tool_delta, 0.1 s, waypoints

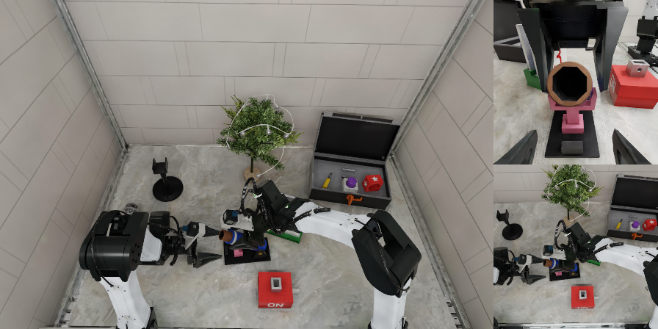R -32 808 394, -77 63 -10, 13 0 -99, 58. L -80 844 389, 99 13 10, 10 0 -99, 75. Camera 922, 1 76 65, 100 -1 0

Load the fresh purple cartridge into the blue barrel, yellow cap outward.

R494498499501499501501 L500500500499500499501
